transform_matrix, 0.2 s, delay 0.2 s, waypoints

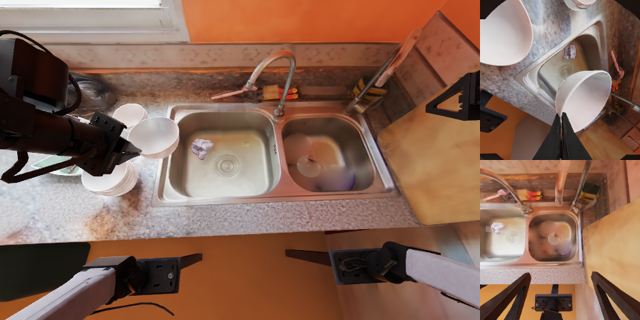R 273 -353 515, 50 0 -87, 0 -100 0, 92. L 261 276 400, 32 -23 -92, 79 -47 39, 4. Camera 62 56 748, 44 -4 -90, -4 -100 2
right matrix: 0.866 -0.005 0.499 0.273 -0.006 -1.000 0.001 -0.353 0.499 -0.004 -0.866 0.515; gripper: 0.092
left matrix: 0.523 0.788 0.324 0.261 0.852 -0.472 -0.226 0.276 -0.026 0.395 -0.918 0.400; gripper: 0.004

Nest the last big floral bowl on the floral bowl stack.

right matrix: 0.866 -0.005 0.500 0.273 -0.006 -1.000 0.001 -0.353 0.500 -0.004 -0.866 0.515
left matrix: 0.486 0.778 0.399 0.239 0.874 -0.428 -0.229 0.328 -0.007 0.460 -0.888 0.420; gripper: 0.000
